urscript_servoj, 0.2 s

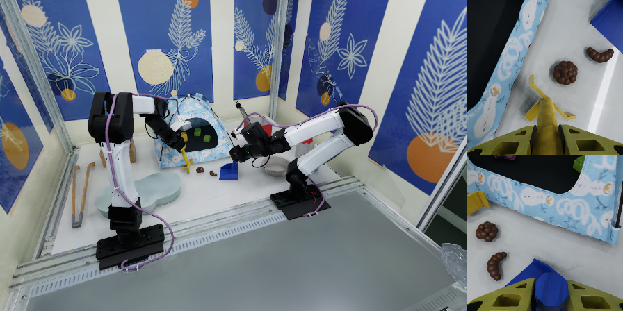R joints 55 51 18 -1 30 16, 230 -129 117, 82 30 -49, 36 -93 4, 16. L joints -25 101 79 -49 26 39, 327 74 125, 7 -52 -85, -93 -34 13, 15. Camera -586 180 670, 78 -30 -55, -35 -94 0
servoj([0.9619, 0.8858, 0.3094, -0.0156, 0.5180, 0.2709]) # right
rq_move(212) # right
servoj([-0.4332, 1.7711, 1.3797, -0.8588, 0.4582, 0.6795]) # left
rq_move(215) # left

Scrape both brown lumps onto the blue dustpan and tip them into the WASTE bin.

servoj([0.9579, 0.8886, 0.3015, -0.0079, 0.5498, 0.2853]) # right
rq_move(255) # right
servoj([-0.4338, 1.7900, 1.4185, -0.8966, 0.4996, 0.6836]) # left
rq_move(255) # left
